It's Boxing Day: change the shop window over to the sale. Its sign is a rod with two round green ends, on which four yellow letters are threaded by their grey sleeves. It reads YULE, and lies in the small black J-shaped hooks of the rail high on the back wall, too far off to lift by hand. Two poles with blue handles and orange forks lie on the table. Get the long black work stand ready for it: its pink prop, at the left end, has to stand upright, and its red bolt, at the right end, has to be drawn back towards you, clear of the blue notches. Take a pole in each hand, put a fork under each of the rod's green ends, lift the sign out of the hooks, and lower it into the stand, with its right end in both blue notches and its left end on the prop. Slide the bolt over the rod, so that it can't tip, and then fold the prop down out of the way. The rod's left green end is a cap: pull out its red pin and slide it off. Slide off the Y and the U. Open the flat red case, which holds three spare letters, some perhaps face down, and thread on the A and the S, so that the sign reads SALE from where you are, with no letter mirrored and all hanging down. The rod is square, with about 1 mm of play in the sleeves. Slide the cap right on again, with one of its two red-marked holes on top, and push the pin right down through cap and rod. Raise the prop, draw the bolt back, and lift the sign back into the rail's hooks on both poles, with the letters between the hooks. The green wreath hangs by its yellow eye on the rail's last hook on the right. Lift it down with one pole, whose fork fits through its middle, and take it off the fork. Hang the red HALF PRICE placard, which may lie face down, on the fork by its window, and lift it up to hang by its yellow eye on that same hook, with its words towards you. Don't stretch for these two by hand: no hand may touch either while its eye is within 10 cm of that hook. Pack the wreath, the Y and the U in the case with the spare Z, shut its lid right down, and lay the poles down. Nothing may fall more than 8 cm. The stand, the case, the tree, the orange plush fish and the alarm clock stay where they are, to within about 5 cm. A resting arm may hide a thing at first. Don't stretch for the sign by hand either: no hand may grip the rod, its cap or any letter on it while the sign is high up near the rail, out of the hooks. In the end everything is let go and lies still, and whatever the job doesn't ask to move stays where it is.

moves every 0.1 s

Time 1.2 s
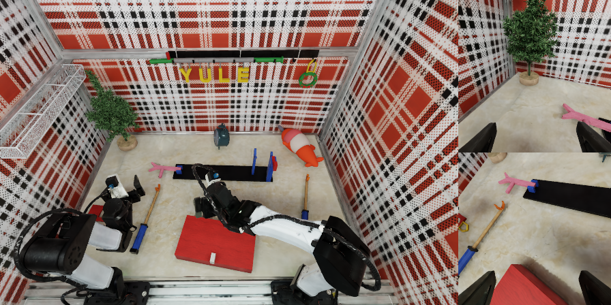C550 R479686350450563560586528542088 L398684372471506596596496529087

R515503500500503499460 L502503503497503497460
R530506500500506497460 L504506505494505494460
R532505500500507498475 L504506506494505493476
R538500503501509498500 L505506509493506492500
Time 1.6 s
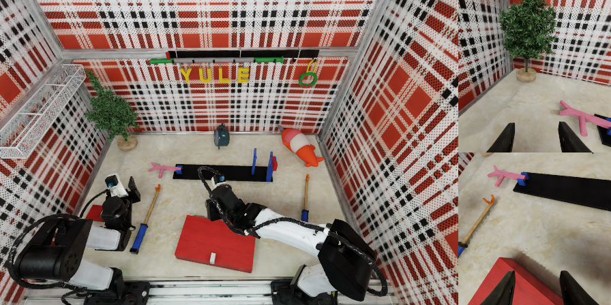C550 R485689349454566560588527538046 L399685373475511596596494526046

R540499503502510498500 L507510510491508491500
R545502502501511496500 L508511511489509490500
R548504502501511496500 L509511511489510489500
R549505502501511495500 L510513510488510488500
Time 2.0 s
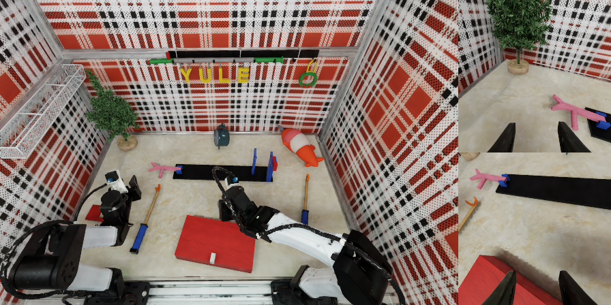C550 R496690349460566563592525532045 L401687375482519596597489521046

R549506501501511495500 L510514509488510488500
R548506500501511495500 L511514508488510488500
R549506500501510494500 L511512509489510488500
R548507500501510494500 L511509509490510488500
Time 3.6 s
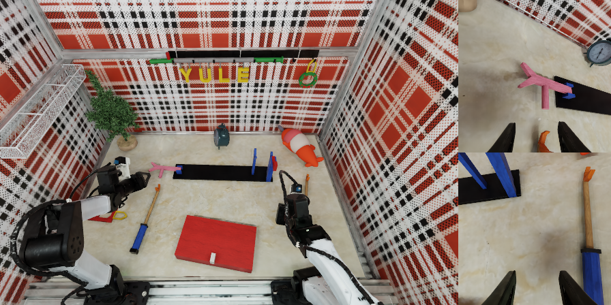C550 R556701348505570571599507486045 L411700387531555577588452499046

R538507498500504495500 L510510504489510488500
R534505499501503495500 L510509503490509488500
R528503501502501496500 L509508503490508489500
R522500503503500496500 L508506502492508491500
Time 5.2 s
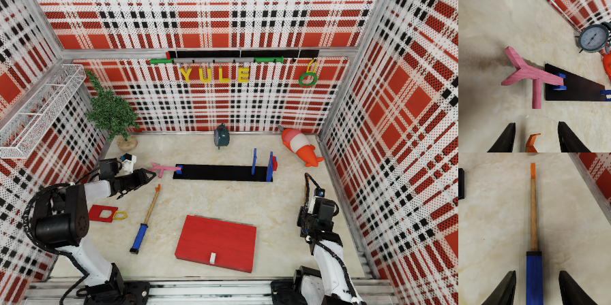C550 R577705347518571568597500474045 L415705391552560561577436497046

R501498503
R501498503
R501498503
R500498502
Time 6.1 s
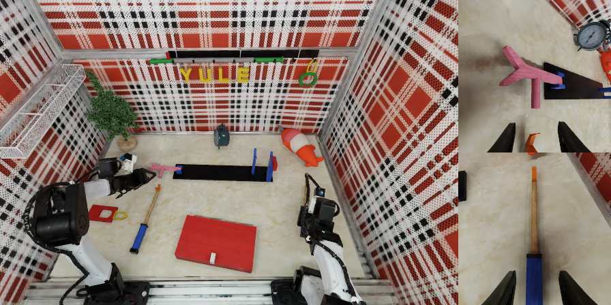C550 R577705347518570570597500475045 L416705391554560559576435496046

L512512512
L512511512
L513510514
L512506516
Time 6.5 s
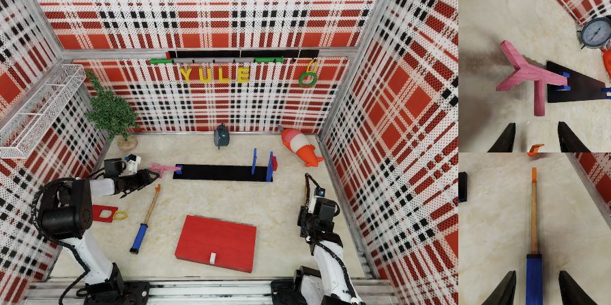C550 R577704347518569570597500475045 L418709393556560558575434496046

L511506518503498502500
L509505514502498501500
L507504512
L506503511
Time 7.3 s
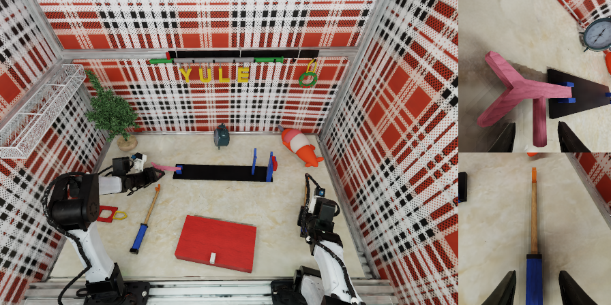C550 R577704347518569570597500475045 L422713398556559558575434495046

L505502508
L504501506
L503499504
L502499504
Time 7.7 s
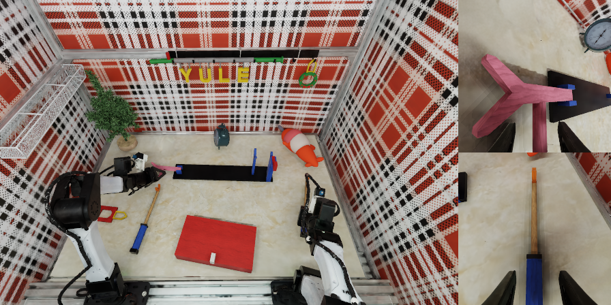C550 R577704347518569570597500475045 L423714399555559558575434495046

L503500504
L503500503
L502500503
hold
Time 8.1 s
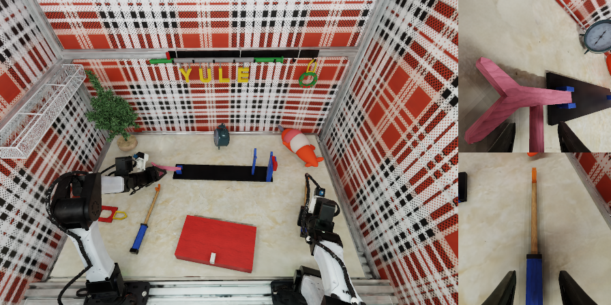C550 R577704347518569570597500475045 L423713400554559559576435495046

hold
hold
hold
hold
hold
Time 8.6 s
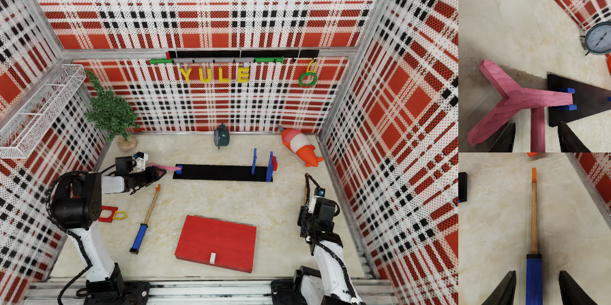C550 R577704347518569570597500475045 L423713400554559560576435496046

L501500499500501500474
L501500499500501500474
L501500499500501500485
hold
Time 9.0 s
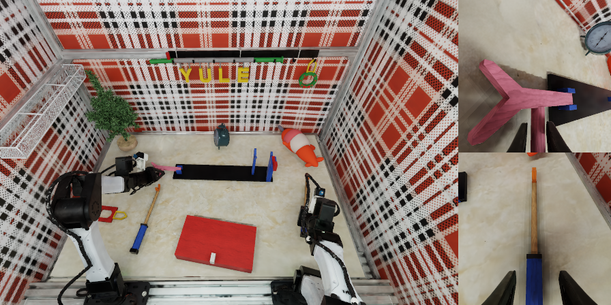C550 R577704347518569570597500475045 L423714400554559560576435496020

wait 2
L501497499503498501500
L502493499505496501500
L503490499508494501500
L502484501510492501500
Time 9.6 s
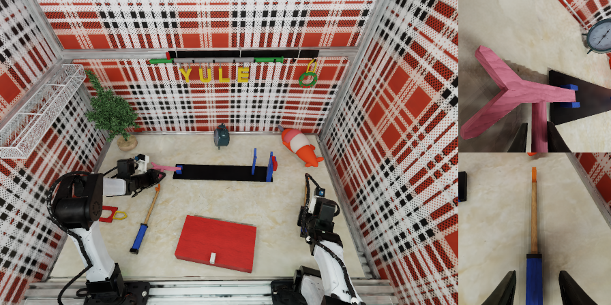C550 R577705347518569570597500475045 L425716398552559561577436496020

L500476505513491502500
L498470508515490502500
L498469508515490502500
L500469508516490502500
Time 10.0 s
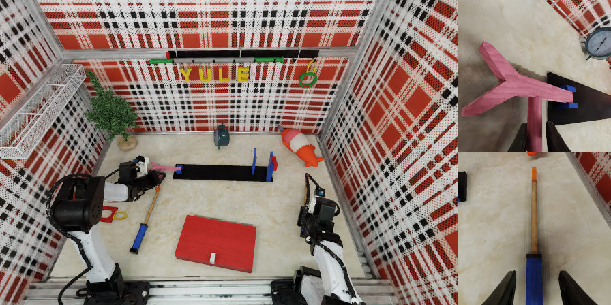C550 R577705347518569570597500475045 L425714398546556568578438498020

L502467508516491502500
L504465509517491501500
L506463508518492502500
L508461508519493502500
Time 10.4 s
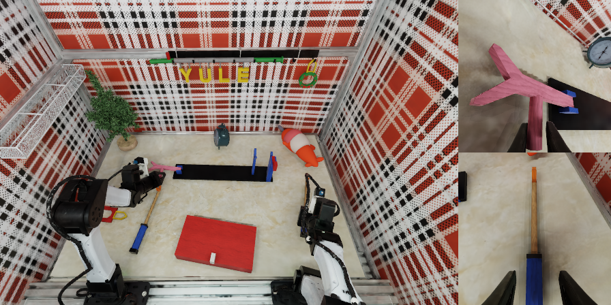C550 R577705347518569570597500475045 L424713398536553577582443501020

L510460508517496504500
L512460508515498506500
L514460507513500508500
L516460507512502509500
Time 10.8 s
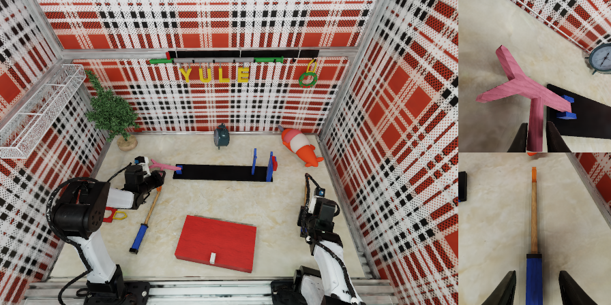C550 R577705347518569570597500475045 L425710398527551581586450503020

L517462506511504510500
L518465505510504510500
L519467505509505511500
L520468505508505511500
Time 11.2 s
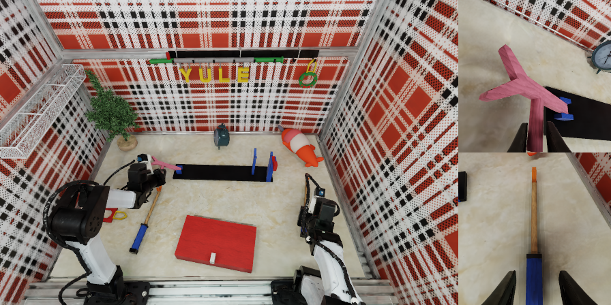C550 R577705347518569570597500475045 L426706398520552583592460502020

L522468505508505511500
L523469505508506510500
L524470504508506510500
L524471503507506510500
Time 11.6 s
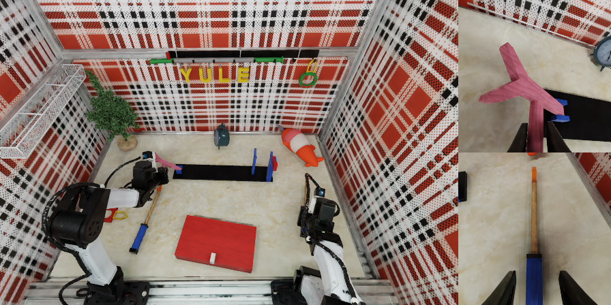C550 R577705347518569570597500475045 L429703399515553583596472501020

L525473502507505510500
L525475502507504510500
L525477501507504510500
L524479501506503511500
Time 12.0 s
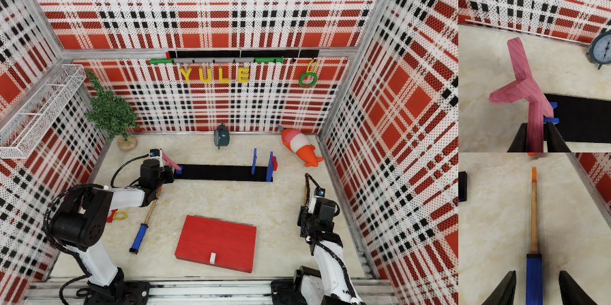C550 R577705347518569570597500475045 L434700399510551585599483498020

L518482500505503508500
L516484500505503507500
L513486500504502506500
L514486500504502507500
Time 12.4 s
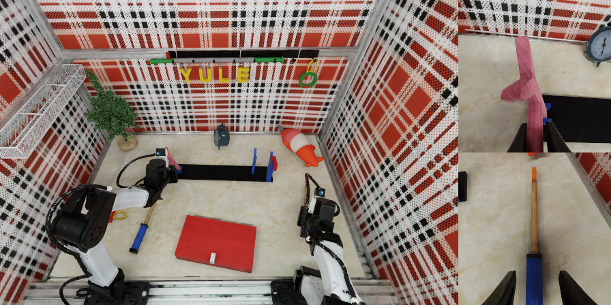C550 R577705347518569570597500475045 L438699399507550586600491497020

L515486500505502507500
L515487500505502507500
L514488501505501507500
L511489502504501505500
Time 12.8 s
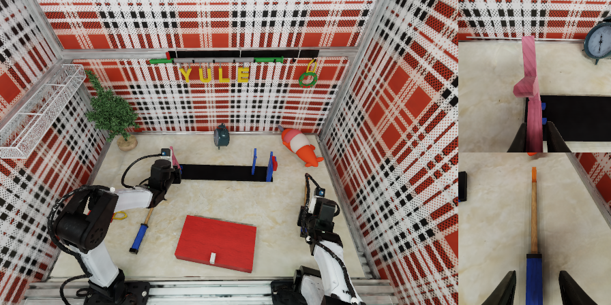C550 R577705347518569570597500475045 L441698399504549587600499496020

L509490502504501503500
L506491503503501501500
L505491503503501500500
L506491503503501500500
L506491503503501499500
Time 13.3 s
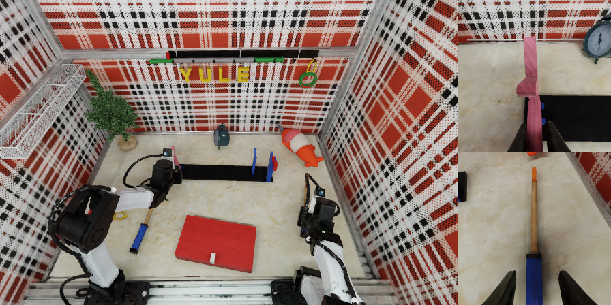C550 R577705347518569570597500475045 L442698399503549587600501496020

L505491503503501499500
L504492502
L503493502
L502494502
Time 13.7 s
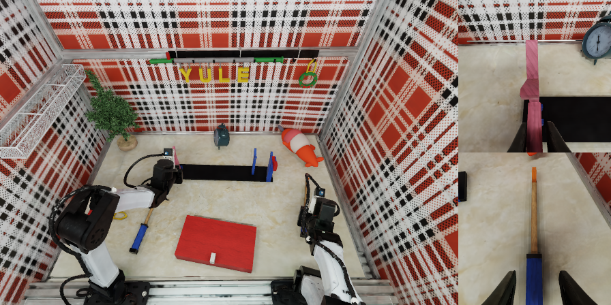C550 R577705347518569570597500475045 L443697399503548588600501495020

L502494502
L501495502
L501496501
L500497500
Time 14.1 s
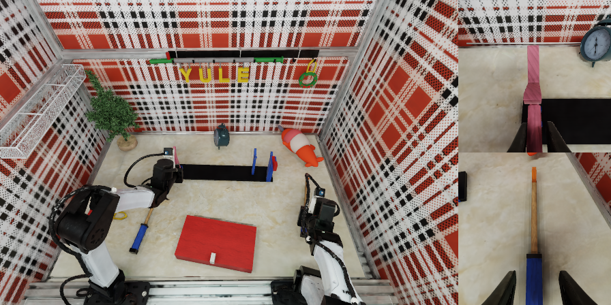C550 R577705347518569570597500475045 L443696399504547588600501495020

hold
hold
hold
L500499500500500500526
L500499500500500500526
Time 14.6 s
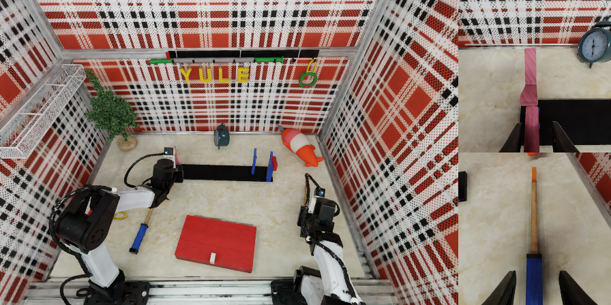C550 R577705347518569570597500475045 L444696399505546588600500494030

L498500499499499501514
L494503499
L494503499
L494503498
R499500501 L495497485
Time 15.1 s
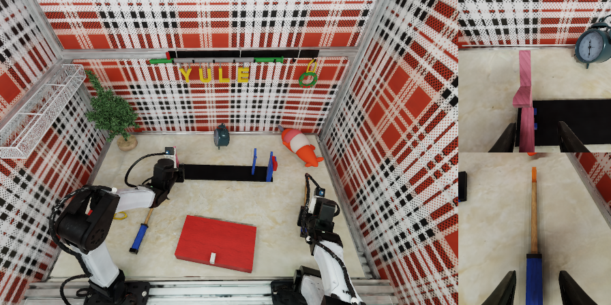C550 R577705347518569570597500475045 L445695399506546588600500493045

R498500501 L495490473
R498500501 L494485461
R498500501 L495488455
L495499466496499501500
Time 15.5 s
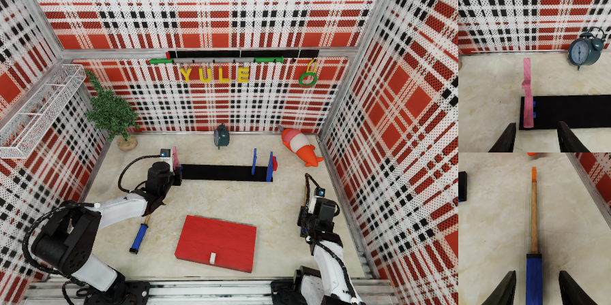C550 R577705347518569570597500475045 L445685389507543590600500492045

L487512466492498502500
L480522463489498502500
L477526460488498502500
L477526459487499502500
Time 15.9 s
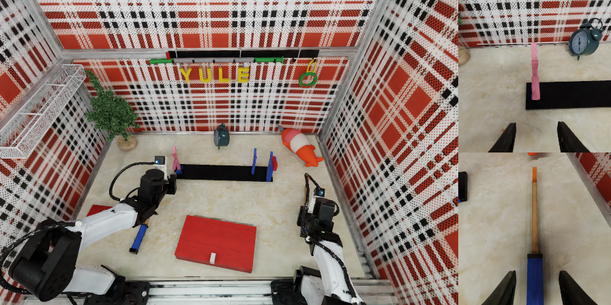C550 R577705347518569570597500475045 L441685379507547588600501492045

L478527459486501501500
L477531458484501501500
L475533456483502501500
L477534455483502501500
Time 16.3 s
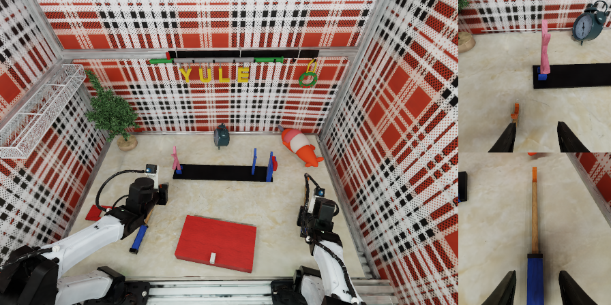C550 R577705347518570570597500475045 L434688368508554584600501490045

L477535455483503502500
L478535454482503502500
L478535453482503503500
L479535453481504503500
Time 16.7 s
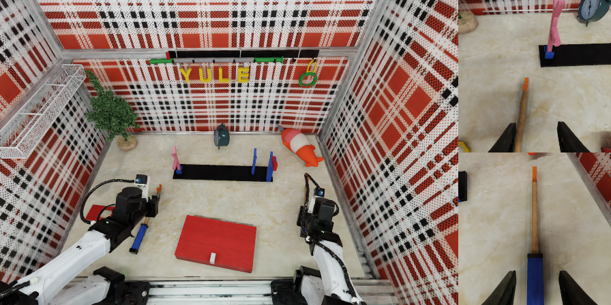C550 R577705347518570570597500475045 L428691358509561579599500489045

L479536452481504503500
L480535454481504503500
L483534457482504503500
L487532462483504502500
